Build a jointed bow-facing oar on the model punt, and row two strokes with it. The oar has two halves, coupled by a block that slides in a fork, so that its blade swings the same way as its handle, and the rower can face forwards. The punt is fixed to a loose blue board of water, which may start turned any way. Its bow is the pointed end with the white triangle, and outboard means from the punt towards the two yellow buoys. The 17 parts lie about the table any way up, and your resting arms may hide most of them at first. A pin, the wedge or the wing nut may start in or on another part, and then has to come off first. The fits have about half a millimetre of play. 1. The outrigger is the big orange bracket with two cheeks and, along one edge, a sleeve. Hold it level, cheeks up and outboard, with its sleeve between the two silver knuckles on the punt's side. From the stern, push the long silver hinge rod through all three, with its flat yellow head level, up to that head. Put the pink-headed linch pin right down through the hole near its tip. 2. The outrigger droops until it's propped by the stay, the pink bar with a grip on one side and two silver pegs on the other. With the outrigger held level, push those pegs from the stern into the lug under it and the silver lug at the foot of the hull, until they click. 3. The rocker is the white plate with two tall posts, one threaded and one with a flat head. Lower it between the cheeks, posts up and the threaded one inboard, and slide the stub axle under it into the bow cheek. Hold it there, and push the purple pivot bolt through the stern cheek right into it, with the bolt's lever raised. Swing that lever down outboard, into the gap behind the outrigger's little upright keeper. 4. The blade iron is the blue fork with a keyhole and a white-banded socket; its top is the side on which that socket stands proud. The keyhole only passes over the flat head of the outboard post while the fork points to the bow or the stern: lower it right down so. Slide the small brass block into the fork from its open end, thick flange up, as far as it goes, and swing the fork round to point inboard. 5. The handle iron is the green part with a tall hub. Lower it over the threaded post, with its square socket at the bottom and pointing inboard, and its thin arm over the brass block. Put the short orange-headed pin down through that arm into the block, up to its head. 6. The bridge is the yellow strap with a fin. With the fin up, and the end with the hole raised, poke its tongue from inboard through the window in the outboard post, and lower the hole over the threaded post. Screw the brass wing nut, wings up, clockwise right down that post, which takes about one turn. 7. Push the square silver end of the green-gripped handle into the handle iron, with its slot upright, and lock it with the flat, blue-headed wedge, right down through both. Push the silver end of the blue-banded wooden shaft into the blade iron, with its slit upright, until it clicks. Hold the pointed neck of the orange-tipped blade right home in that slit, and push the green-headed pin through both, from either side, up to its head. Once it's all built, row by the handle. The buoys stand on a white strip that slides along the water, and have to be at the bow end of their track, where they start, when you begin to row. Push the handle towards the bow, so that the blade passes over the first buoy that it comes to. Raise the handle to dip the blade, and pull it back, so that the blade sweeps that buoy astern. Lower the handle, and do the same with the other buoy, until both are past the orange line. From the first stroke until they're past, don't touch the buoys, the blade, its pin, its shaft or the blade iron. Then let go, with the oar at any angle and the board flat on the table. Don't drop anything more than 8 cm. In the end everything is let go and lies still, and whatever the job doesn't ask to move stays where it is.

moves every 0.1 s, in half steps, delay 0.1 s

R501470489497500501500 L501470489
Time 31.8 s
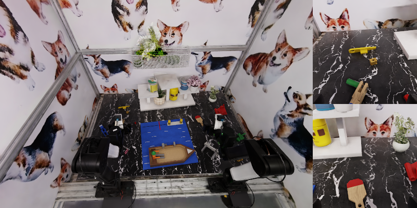C548 R587685378492519598600503508090 L438687381491523597599507507090

R500438478494500499500 L499440479498500499500
R502406467481502497500 L501404464485502499500
R502404462462502496500 L503390456469504495500
R504442450437502496500 L506408445449504494500
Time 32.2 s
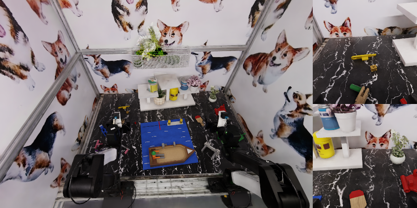C548 R586663375491511599600502508090 L438668378492519598599507507090

R507482436417504495500 L509450428429504492500
R511496418408504495500 L509490410416504492500
R515490406410506496500 L509494396413504493500
R518478397417506495500 L511482384419504491500
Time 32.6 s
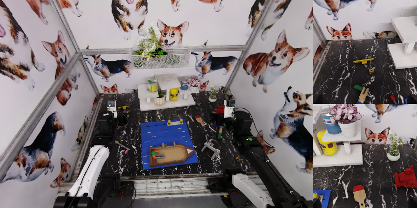C548 R587648369492538592600502507090 L439651371494541591600506504090

R520482393419506496500 L512470378423502491500
R520480389420506497500 L514468374426502491500
R523478388421504495500 L514468374426500491500
R520468384425504497500 L515466372428500491500
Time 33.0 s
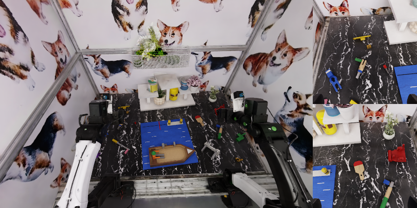C548 R590636358495563577600502504090 L440637358496565576600504502090

R520460380427502498500 L514460370429500492500
R511484402443500497500 L509486396445498494500
R503514425457498500500 L504512423459498497500
R497534442470496500500 L502532445470498498500
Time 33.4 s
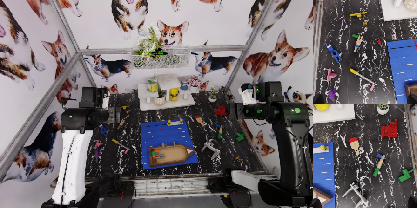C548 R593629348498581559600501501090 L442629346498581559600502501090

R498520461482498500500 L502520467481498497500
R497510476491498500500 L503508481492500498500
R498506483493498501500 L502502488
R499502488 L502498492
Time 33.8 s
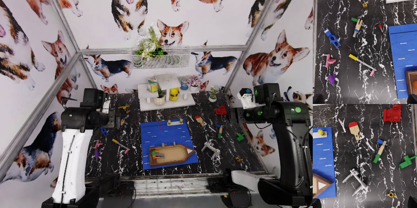C548 R592632344498585553600501502090 L442632342498585552600501501090

R499498493 L503496495
R499496497 L502496496
R500494500 L501494498
R499494502 L498496499
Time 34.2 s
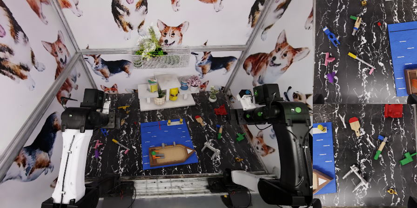C548 R592632343497586551600501503090 L442632341499586552600501501090

R501496503 L500496500
hold
hold
hold
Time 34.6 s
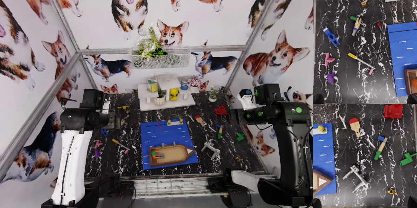C548 R592632343497586552600502502090 L442632341499585552600501501090

hold
L498530499497506501500
L500558496495512502500
L500558496495512502500
L501564498496516503460
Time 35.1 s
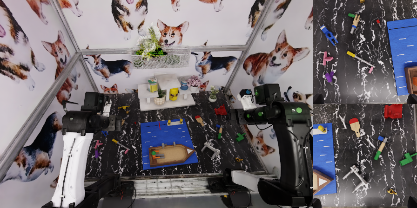C548 R592632343497586552600502502090 L443638339500587549600501498090

L501570503499518502460
L500582500497520501460
L502582501497524501479
L503582504500526500488
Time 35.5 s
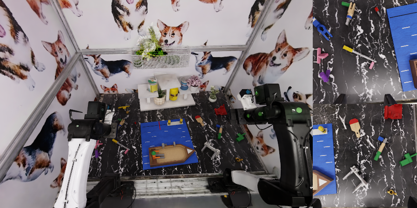C548 R592631344497585552600502503090 L442650337504588547600501491032

L504580505502526501500
L505582503502526501500
L505582503504526500500
L504580502503524499500
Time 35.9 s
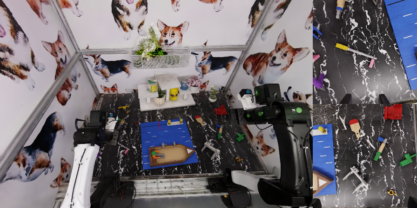C548 R592631344497585552600502503090 L443664335508589544598500481031

L504582502503526499500
L505582503505526498500
L506580501505526498500
L506582501506526497500
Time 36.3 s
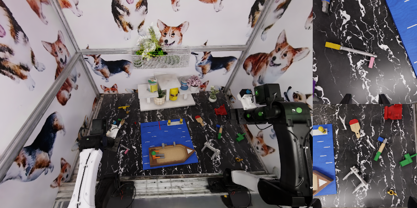C548 R592631344497585552600502503090 L442678334513590542596499472031

L506582501506526497500
L506582501506526497500
L507574499508524497500
L505562503509522496500
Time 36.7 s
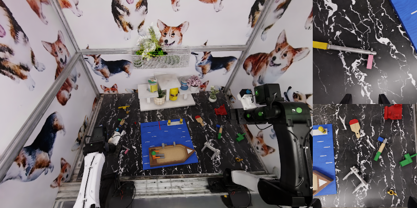C548 R592631344497585552600502503090 L443691332518590540593498463031

L505552503509520496500
L505544503508518497500
L508538502506516497500
L507534499505514496500
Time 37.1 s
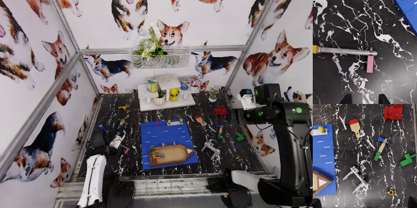C548 R592631344497585552600502503090 L443698332522588542590499456031

L506530497503510495500
L506528497502508496500
L507528495500508496500
L508530493500508496500
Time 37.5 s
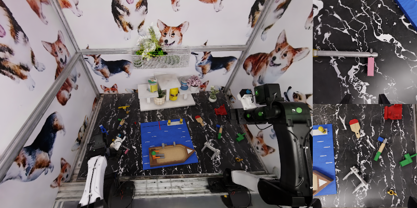C548 R592631344497585552600502503090 L443700333523587544589500454031

L508530493500508496500
L506526492500506496500
L506518492498506495500
L505514494498504495500
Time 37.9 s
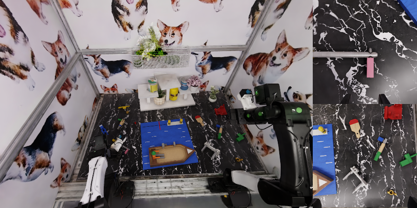C548 R592631344497585552600502503090 L443702333523586545588501452031

L508514493497504496500
L508514493497504496500
L509514491496504495500
L507512490496504495500
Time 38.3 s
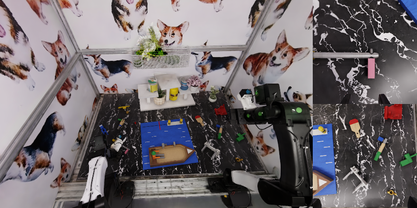C548 R592631344497585552600502503090 L443703332524586544587500451031

L505508494
L503504495
hold
hold
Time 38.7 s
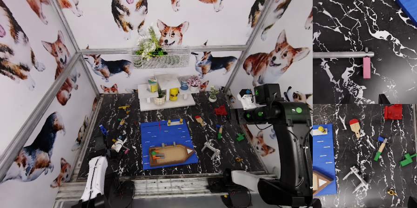C548 R592631344497585552600502503090 L444704332526586543587499450031

hold
L501506498
L504512497500498500500
L508524506
L510530516
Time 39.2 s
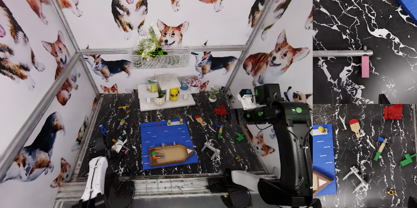C548 R592631344497585552600502503090 L444706331527587542587497450031

L507522522
L500518525505496503500
L497512528507494504500
L498514526506494505500
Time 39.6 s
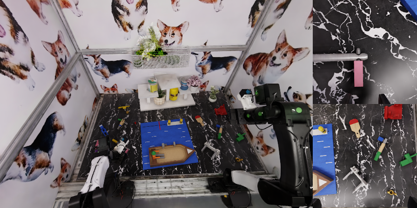C548 R592631344497585552600502503090 L446711332529587541586495449031

L497510523504496505500
L496510521504496505500
L494510520504496505500
L497512519504496505500
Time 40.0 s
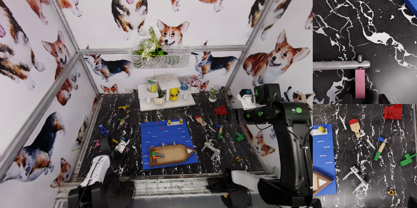C548 R592631344497585552600502503090 L447713334529586541586496449031

L497512519504496505500
L496506516504496505500
L495500513503496506500
L494500508502496505500
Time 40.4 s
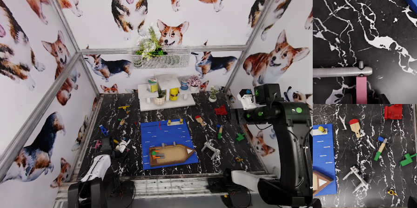C548 R592631344497585552600502503090 L447714335528586542586497449030

L495500506500496504500
L495500506500496504500
L495500506500496504500
L495500506
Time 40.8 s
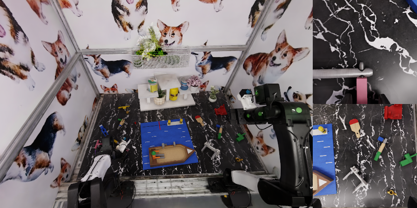C548 R592631344497585552600502503090 L447714336528586543586497450030

L494500503
L496500503
hold
hold
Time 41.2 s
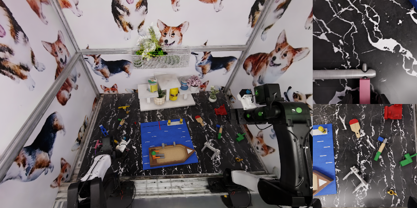C548 R592631344497585552600502503090 L447714336526586543587498451030

hold
hold
L497498501500500500470
L498500499500500500470
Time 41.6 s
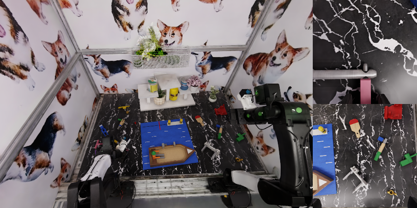C548 R592631344497585552600502503090 L446714336525587543587499451012

L502500496501500498489
L504500497501502498492
L504500497501502498492
L504500497501502498492
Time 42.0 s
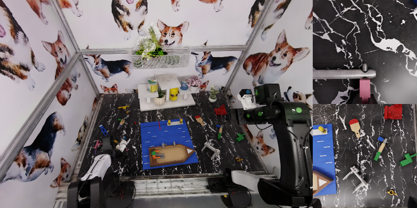C548 R592631344497585552600502503090 L446714336525587543587499451009

L504500497
L504500497
L504500497
L504500497
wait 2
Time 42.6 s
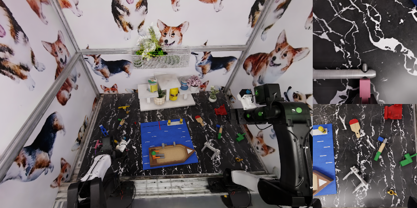C548 R592631344497585552600502503090 L447714336526586543587499450009

hold
hold
hold
hold
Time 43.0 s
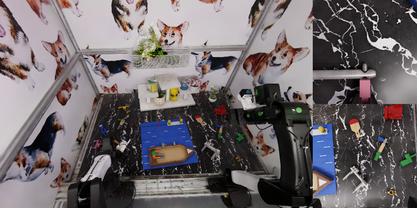C548 R592631344497585552600502503090 L447714336527586543587498450009

L499496502491498504492
L499494502484498510492
L498490504476498515492
L495488506473496517492
L490488506471494521492
L489488503468492522492
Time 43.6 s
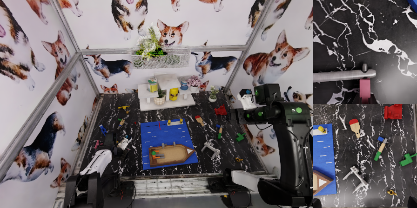C548 R592631344497585552600502503090 L448713336523592532585497448009

L489488503467492524492
L488486501466492525492
L488486501466492525492
L487486500465492527492
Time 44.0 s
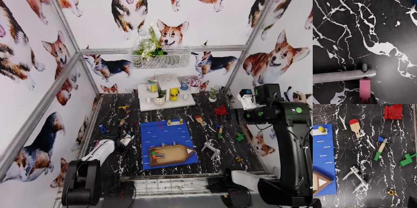C548 R592631344497585552600502503090 L449711338514597517586496448009

L488488498465492527492
L488488496465494527492
L488488496465494527492
L488486496463494528492
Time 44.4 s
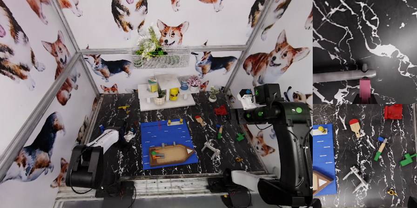C548 R592631344497585552600502503090 L449710339505600502586497449009

L488486496463496528492
L489486492463496528492
L488488489462496530492
L489488490462496530492
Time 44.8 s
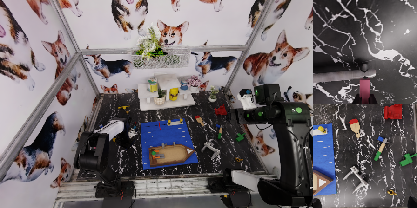C548 R592631344497585552600502503090 L449709341496599486587496451009

L489488490462498530492
L489486487462498530492
L489484487462498530492
L489484487462500530492
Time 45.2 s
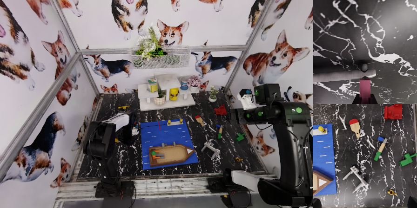C548 R592631344497585552600502503090 L450708342488595471587496452009

L488484485463500528492
L486484484463500528492
L486484484465500527492
L488484485465502527492
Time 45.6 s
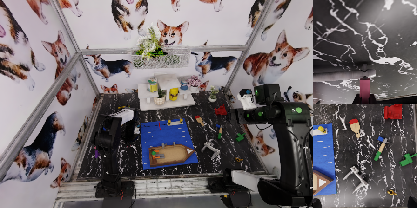C548 R592631344497585552600502503090 L451708343481589458588496453009

L489484483468502526492
L489484483468502526492
L487486482473502522492
L485486481479502518492
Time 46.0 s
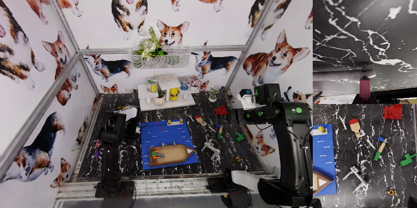C548 R592631344497585552600502503090 L451708344476583450588497453009

L486488479483504516492
L487488482485504515492
L487490482486504513492
L486490484486504513492
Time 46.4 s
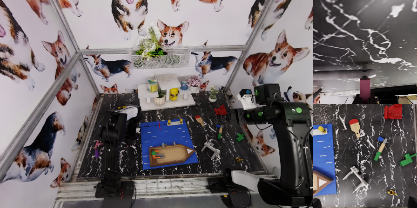C548 R592631344497585552600502503090 L451707343475581448588497453009

L489490487489504512492
L491490491493502510492
L494492495497500505492
L497494496
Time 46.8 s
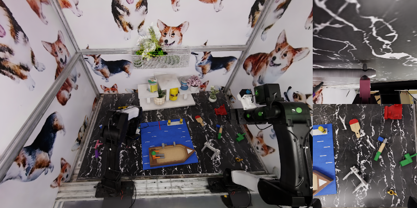C548 R592631344497585552600502503090 L449706342470578444588500452009

hold
hold
hold
hold
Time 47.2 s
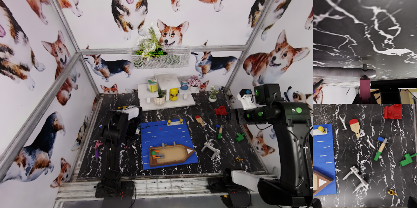C548 R592631344497585552600502503090 L449706341469577444588500452009

L501500503501500498515
L502500501501500498515
L502500501501500498513
hold
hold
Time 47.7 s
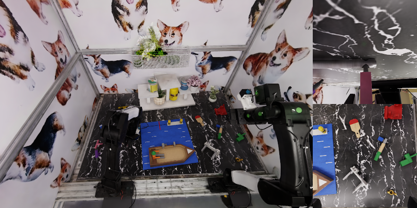C548 R592631344497585552600502503090 L449706341469577444588500452023

hold
L503500506
L508498511
L510498515
L510498515
L507502504
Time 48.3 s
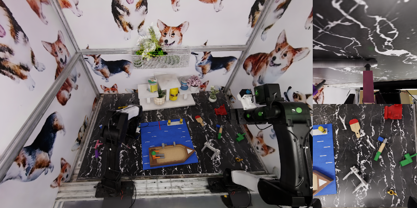C548 R592631344497585552600502503090 L450705344470579447588501452023

L504506497493500501500
L502506492493500501500
L501506494493500501500
L503506495
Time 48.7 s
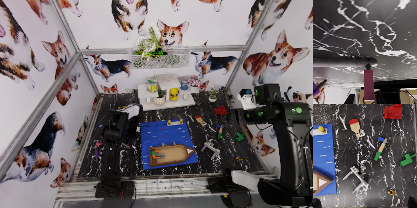C548 R592631344497585552600502503090 L450705345470579446588501452023

L503508495
L502506496
hold
hold
